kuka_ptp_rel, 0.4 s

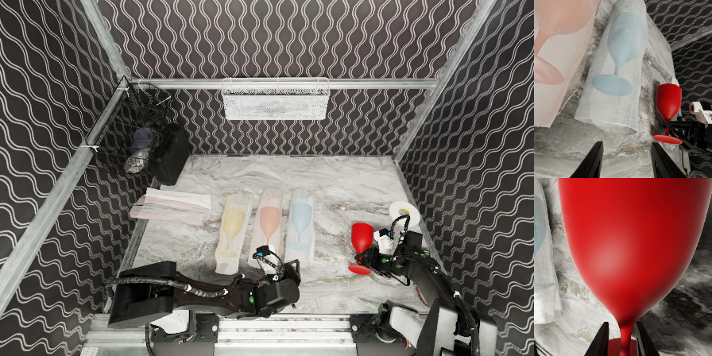R joints -19 62 22 -33 -36 5, 207 -274 44, 41 47 -78, -19 -79 -58, 27. L joints -82 83 33 12 -42 -84, 162 -20 112, 75 -47 -47, 2 -69 73, 41. Camera -120 56 908, 63 0 -78, 0 -100 0

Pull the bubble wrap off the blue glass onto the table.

R: PTP_REL {A1 -0.08, A2 0.23, A3 0.05, A4 0.11, A5 -0.03, A6 -0.09}
R: GRIP(26.8)
L: PTP_REL {A1 -0.21, A2 3.70, A3 0.03, A4 5.60, A5 2.14, A6 2.34}
L: GRIP(41.8)
